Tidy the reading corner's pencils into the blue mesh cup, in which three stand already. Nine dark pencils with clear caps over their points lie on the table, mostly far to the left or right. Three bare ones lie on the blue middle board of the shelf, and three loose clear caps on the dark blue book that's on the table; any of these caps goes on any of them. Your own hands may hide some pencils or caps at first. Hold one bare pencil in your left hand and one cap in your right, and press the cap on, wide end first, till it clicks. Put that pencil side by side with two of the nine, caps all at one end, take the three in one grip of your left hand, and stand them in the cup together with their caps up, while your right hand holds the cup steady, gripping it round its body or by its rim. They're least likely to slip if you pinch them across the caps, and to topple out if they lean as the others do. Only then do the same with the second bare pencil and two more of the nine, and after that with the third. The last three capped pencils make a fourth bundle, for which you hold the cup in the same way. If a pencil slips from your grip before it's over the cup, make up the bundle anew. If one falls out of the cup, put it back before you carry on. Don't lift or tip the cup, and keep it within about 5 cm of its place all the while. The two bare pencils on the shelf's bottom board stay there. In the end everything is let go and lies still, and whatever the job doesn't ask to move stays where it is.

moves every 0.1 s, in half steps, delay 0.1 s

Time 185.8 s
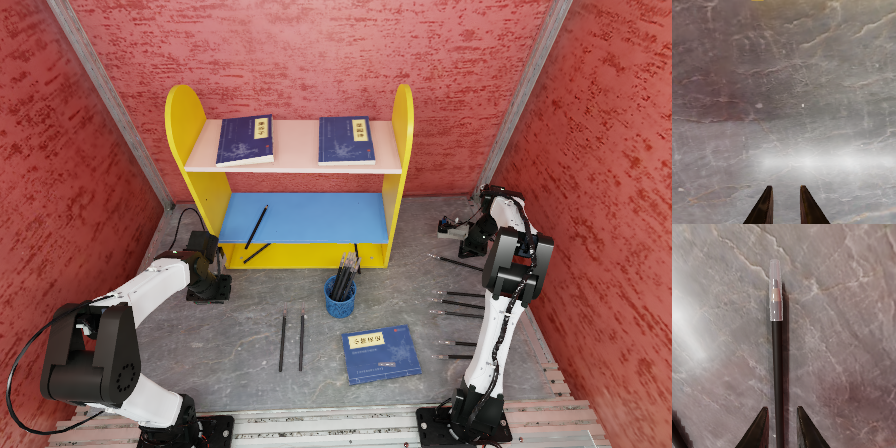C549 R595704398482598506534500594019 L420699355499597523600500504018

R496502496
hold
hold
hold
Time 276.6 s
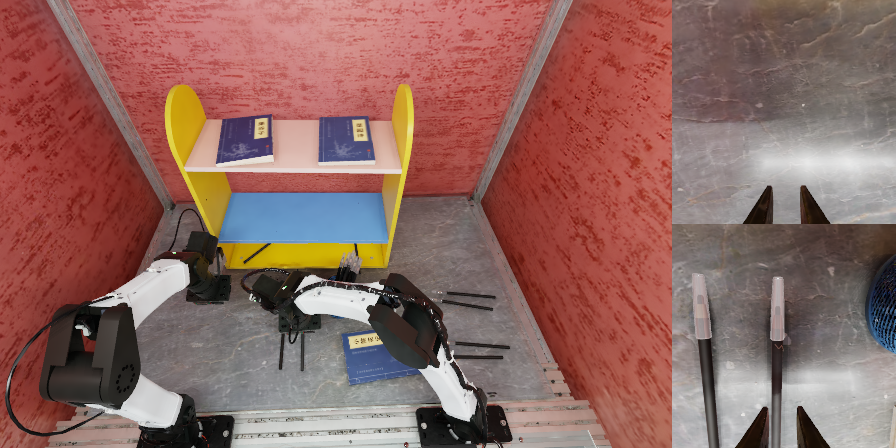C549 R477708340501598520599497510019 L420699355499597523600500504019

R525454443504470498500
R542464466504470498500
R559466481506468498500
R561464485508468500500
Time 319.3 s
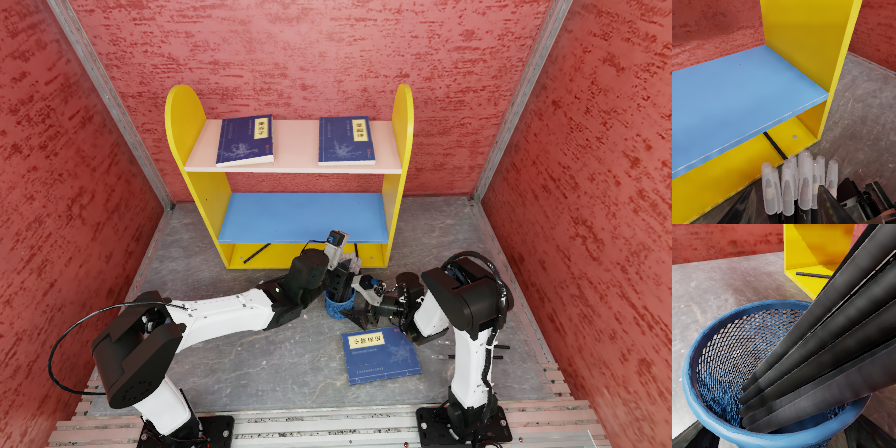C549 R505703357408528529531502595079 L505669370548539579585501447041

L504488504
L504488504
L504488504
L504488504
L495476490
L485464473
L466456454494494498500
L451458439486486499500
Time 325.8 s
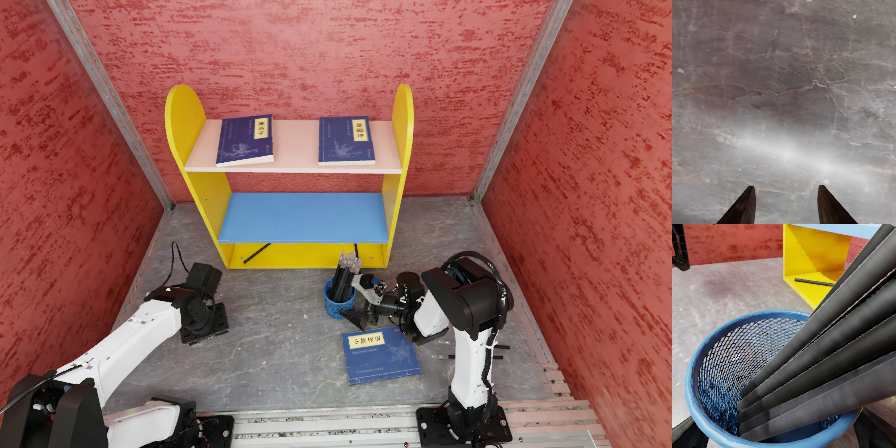C549 R505701358408526530531499595093 L421699332490597521593501538041

R564498471492498492500
R578498458491494484500
R566504453489492481500
R552520427481488475500
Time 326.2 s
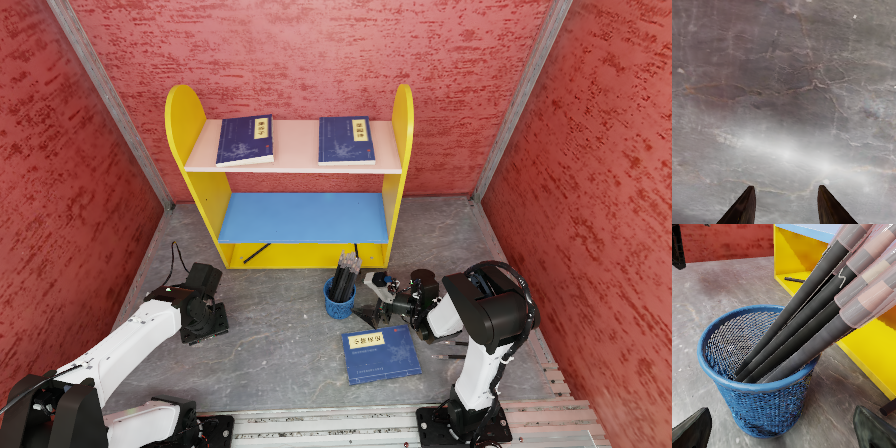C549 R514696358410527534534495594093 L421699332490597521593501538041

R541542398474488469500
R538548386470488468500
R548548386470490464500
R558554393466494458500
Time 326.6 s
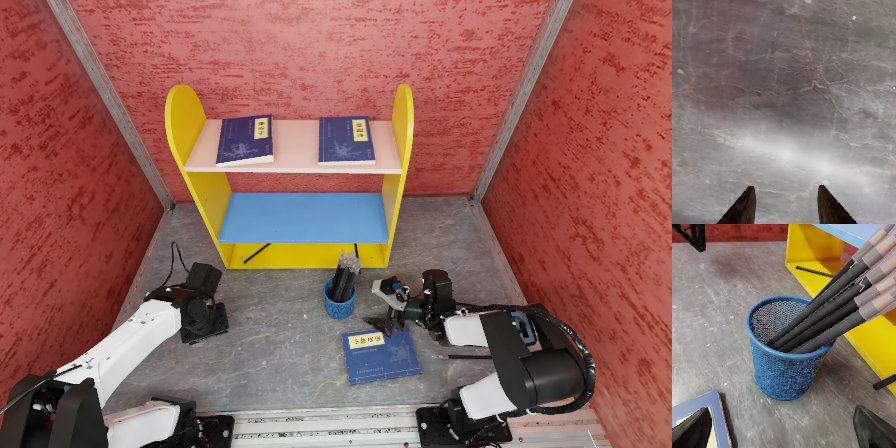C549 R520693349412537531529491595093 L421699333490597521593501538041

R557558403466496460500
R570560425466496460500
R587558450466496460500
R590546469470496462500
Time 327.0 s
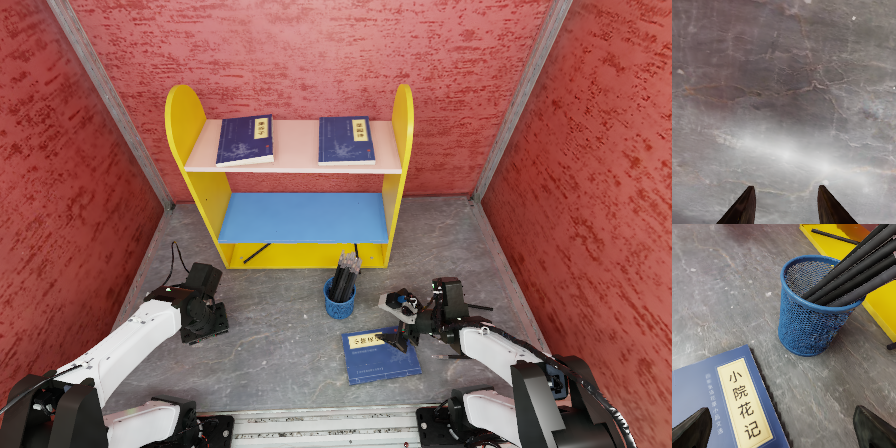C549 R529696340420553528528491596093 L421699333490597521593501538041

R586536472472492465500
R584536470472488467500
R584534472472488468500
R585530474473488471500
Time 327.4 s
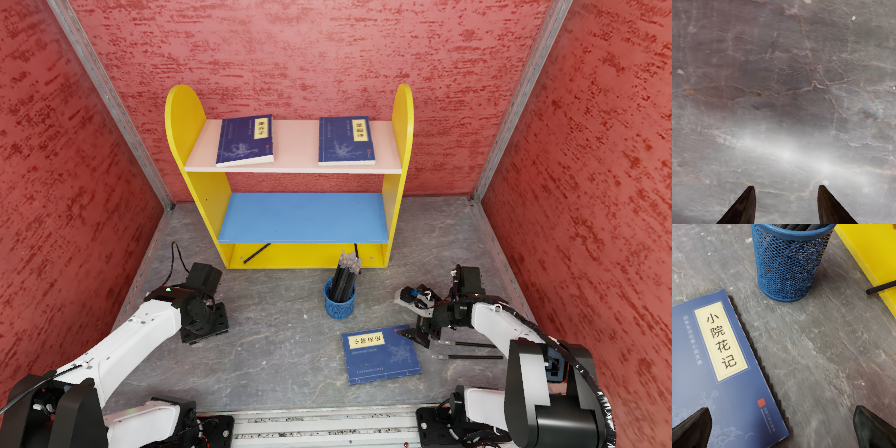C549 R544698344432568526529492595093 L421699333490597521593501538041

R583526474473488473500
R581524474473488473500
R577524480473488475500
R575522486473488477500
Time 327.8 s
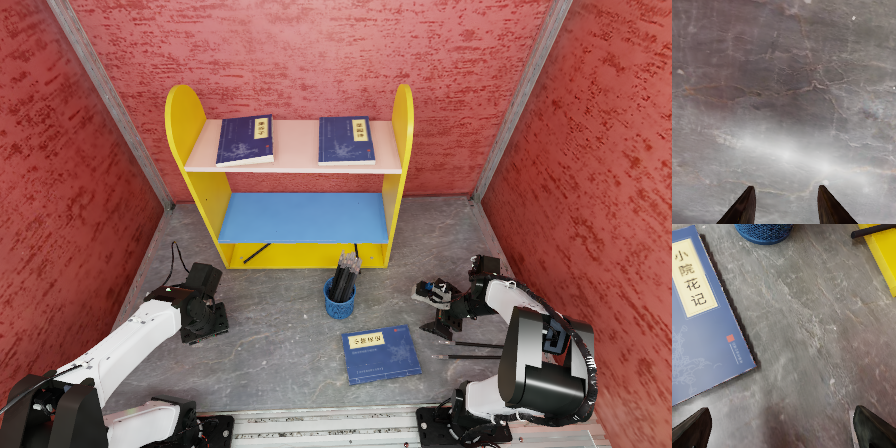C549 R557700347442578524527491596093 L421699333490597521593501538041

R569522488473490481500
R566520493471492474500
R566520497469492470500
R550518493469492474500
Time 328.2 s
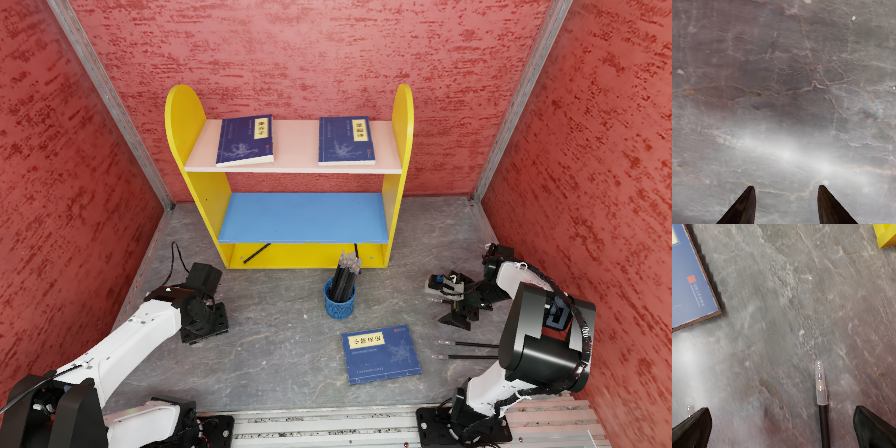C549 R570701353453586520523490597093 L421699333490597521593501538041

R547520490469494476500
R541522482469496480500
R537520484471498482500
R533520482473498485500
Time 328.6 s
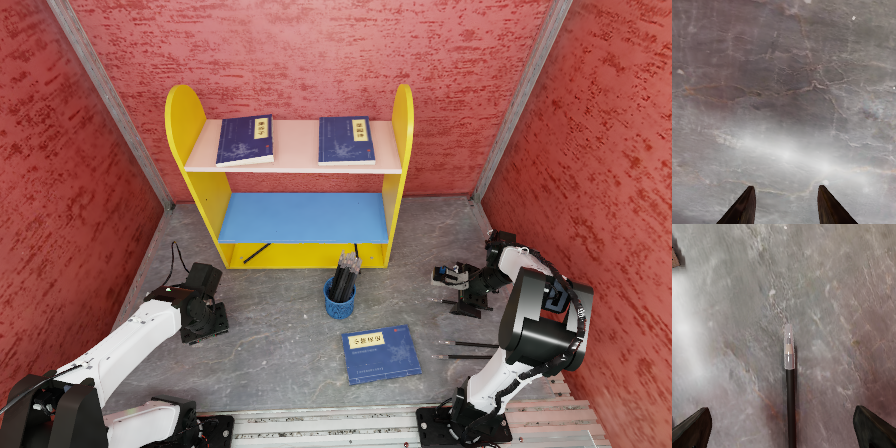C549 R580701360468593516519490598093 L421699333490597521593501538041

R523518475473498489500
R517518473474498493500
R512518471474498495500
R510518470476498497500
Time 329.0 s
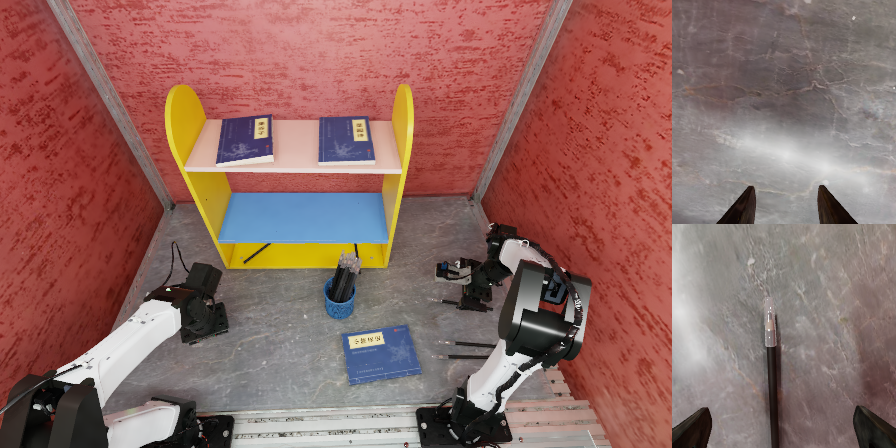C549 R585702363476596514518491598093 L421699333490597521593501538041

R508516470476498497500
R508516470476498497500
R507516472476498497500
R504518470476498499500
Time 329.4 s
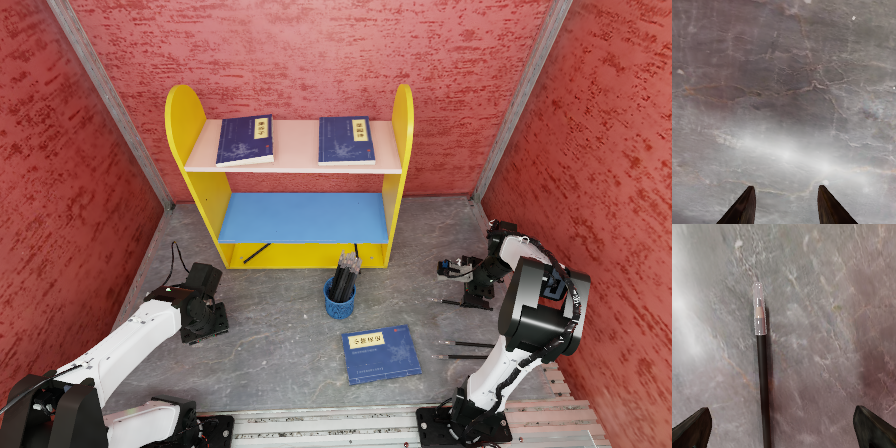C549 R588702365480597513518491598093 L421699333490597521593501538041

R498518466476498501500
R494518462478498503500
R492516460478498505500
R492516462478498505500
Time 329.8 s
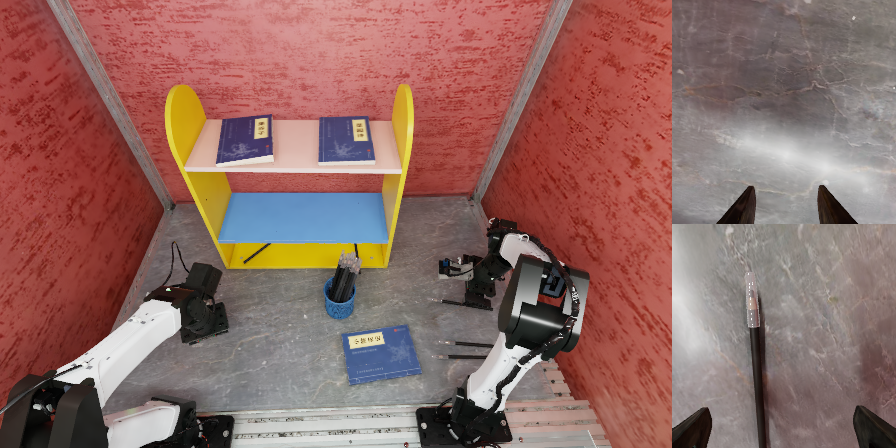C549 R589702366482598512518492598093 L421699333490597521593501538041

R490516461478498505500
R490514465482498505500
R493508472486500503500
R495502482492500504500
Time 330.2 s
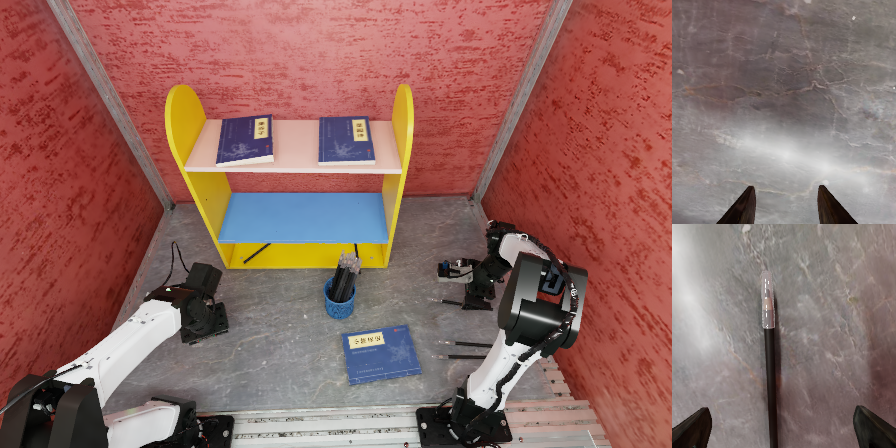C549 R588704363481598506518497598093 L421699333490597521593501538041

R497502488494500502500
R498502494
hold
hold
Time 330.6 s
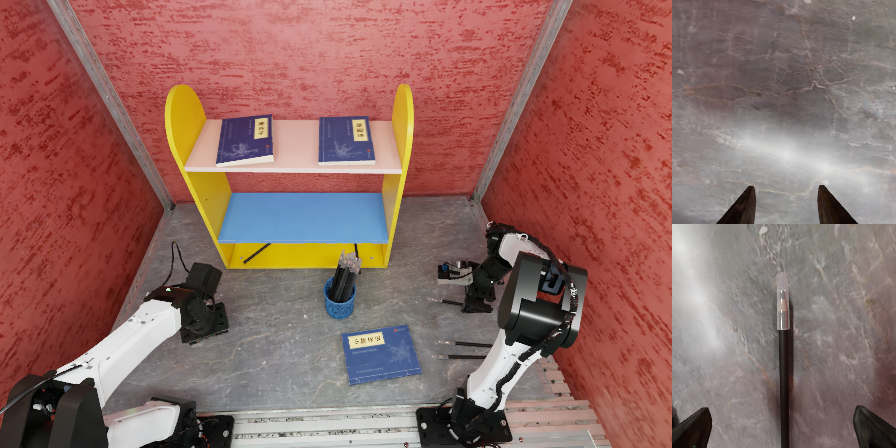C549 R588704361480598502517501598093 L421699333490597521593501538041

hold
hold
R500500502502500500460
R500500502500500500460
R500500502500500500460
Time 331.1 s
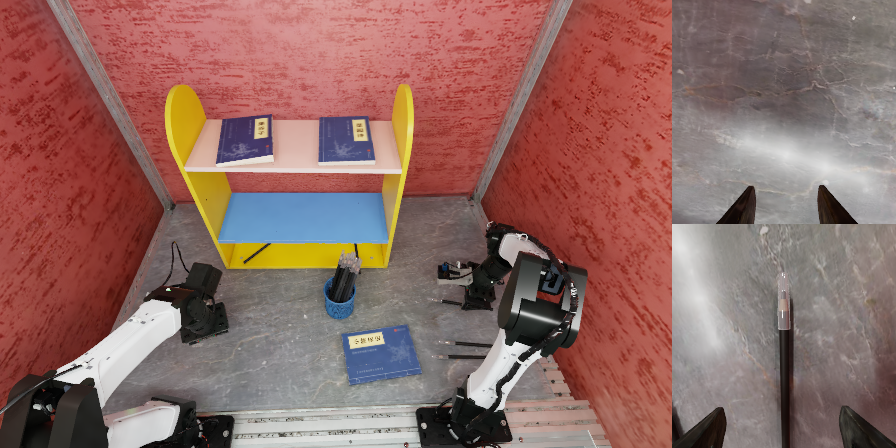C549 R588704361480598502517502598064 L421699333490597521593501538041

R500500502500500500469
R500500502502500500479
R500498502502500500494
hold
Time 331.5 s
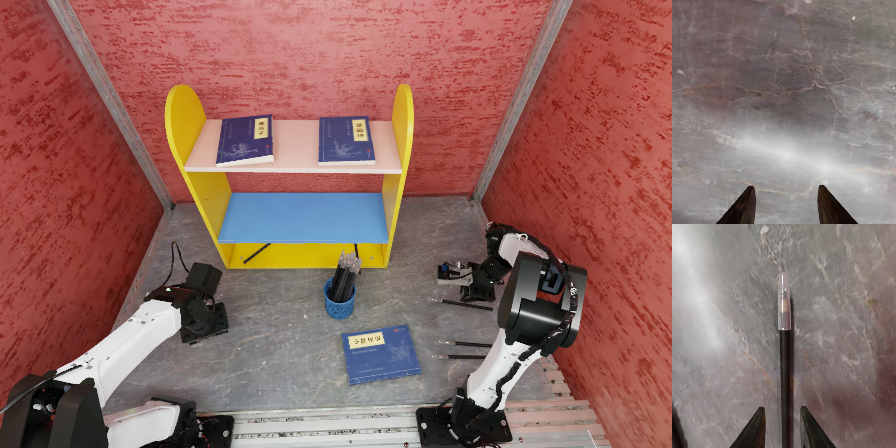C549 R588704361479598502517502598024 L421699333490597521593501538041

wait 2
R502518502
R502532502
R502538500500498500500
R500544496
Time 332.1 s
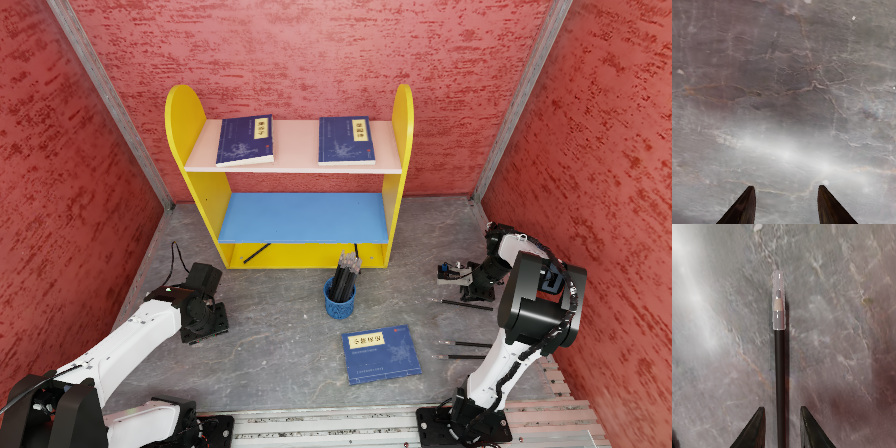C549 R588706361480598503517501599024 L421699333490597521593501538041

R502538498
R502534496
R500528496
R500526494
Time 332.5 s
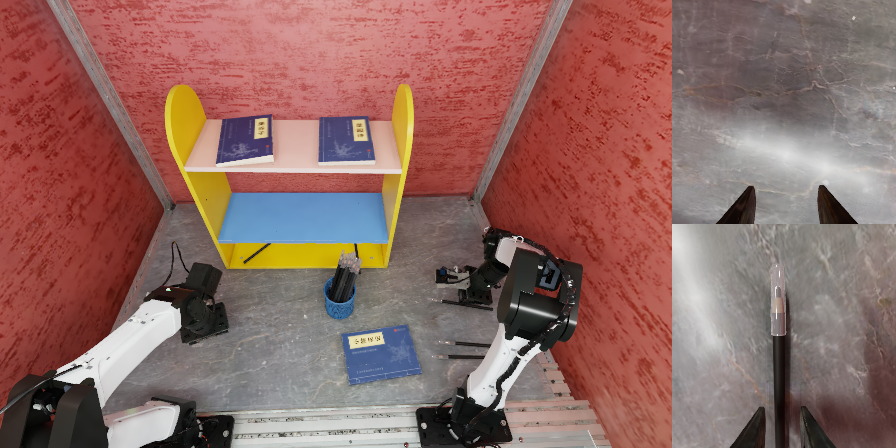C549 R588710362480598502516501599024 L421699333490597521593501538041

R500528494
R500528494
R500528492
R500522492
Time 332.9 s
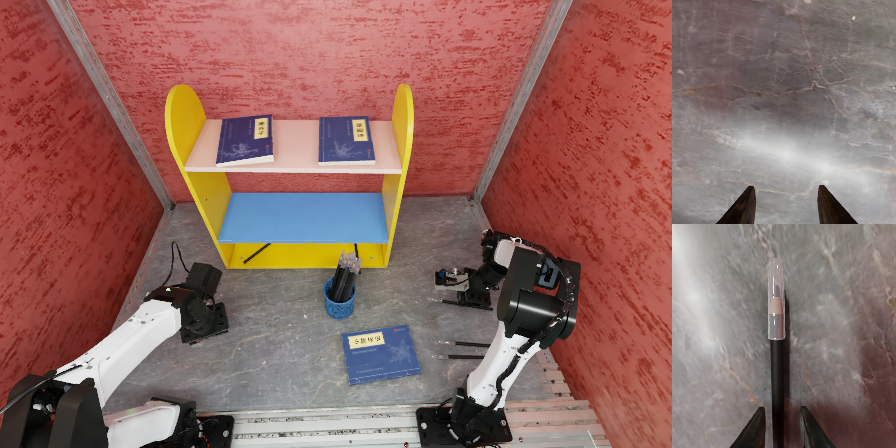C549 R588713362480598503516500599024 L421699333490597521593501538041

R498516492
R498512492
R498512492
R499512490
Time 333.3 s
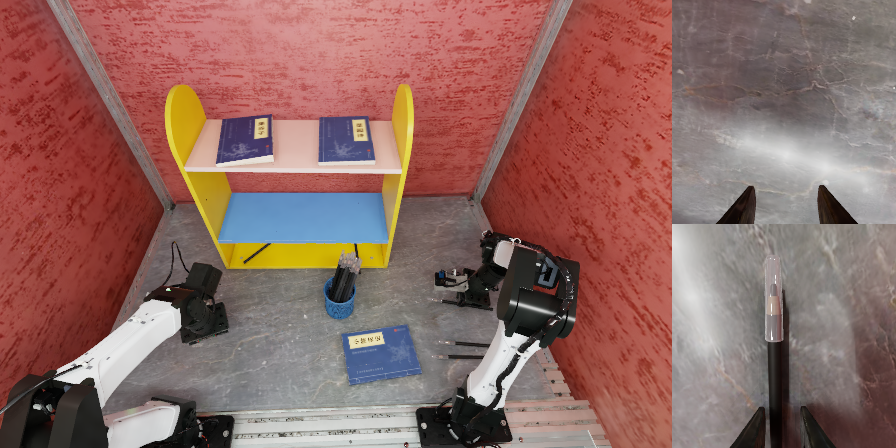C549 R588714362480598503516500599024 L421699333490597521593501538041

R499512490
R498510492
R500506494
R500506494
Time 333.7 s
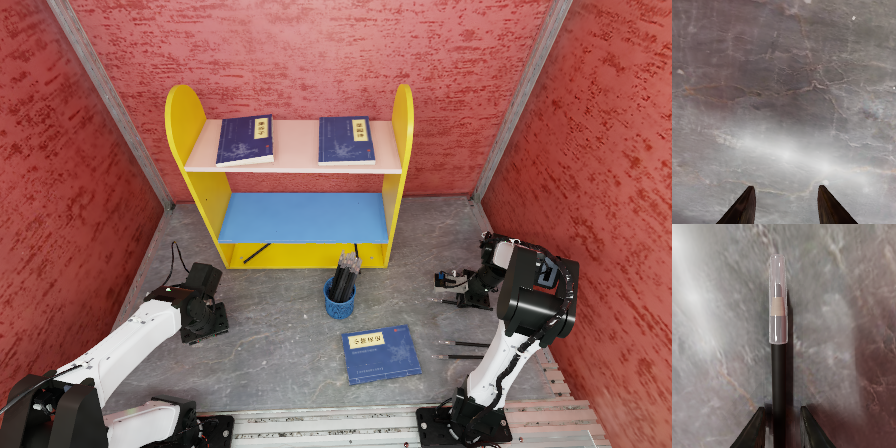C549 R588714362480598503516500599024 L421699333490597521593501538041

R500506496
R500506496
R500506496
R500506496
R500506496
R500506496
R500506496
R500506496
R500506496498498500477
R500506496498498500477
R500504494498500500492
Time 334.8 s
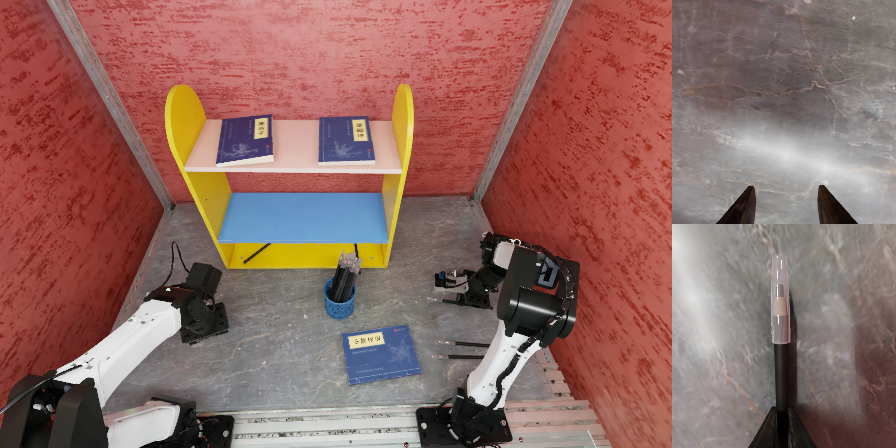C549 R588714362479598503516500599008 L421699333490597521593501538041

R500504496498500500494
R500504496498500500494
R500504496498500500494
R500482496
R500460496
R485432483500508500494
R469406472504516500494
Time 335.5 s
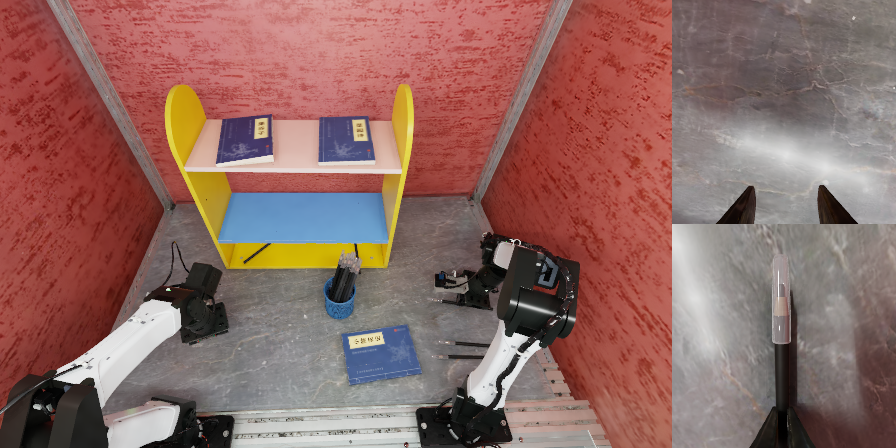C549 R588714360479598501516502599007 L421699333490597521593501538041

R450410463510522501494
R434432451508524500494
R421464442504522504494
R421476446504524506494
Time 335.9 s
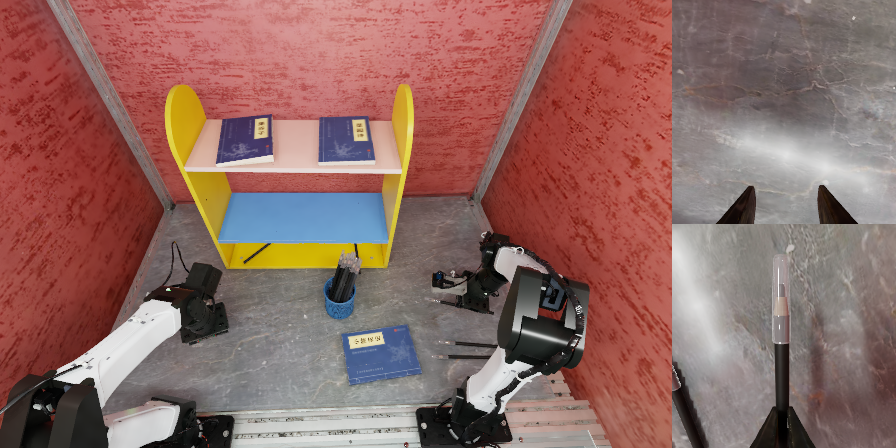C549 R581705353480598505524499597007 L421699333490597521593501538041

R426476454508526504494
R428472464514526505494
R428472468516526505494
R428474468516526505494
